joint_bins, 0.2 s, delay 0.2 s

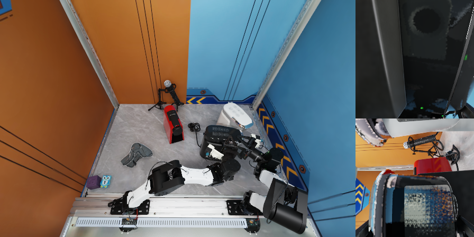R joints -26 69 15 55 -73 92, 285 -265 192, 68 73 -1, -2 1 -100, 95. L joints -77 131 92 38 -64 -90, 277 -218 198, 97 -23 -1, 1 -1 100, 95. Camera -123 45 896, 63 1 -78, 1 -100 -1

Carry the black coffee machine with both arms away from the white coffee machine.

128 128 127 135 128 134 191 128 127 128 128 129 129 199
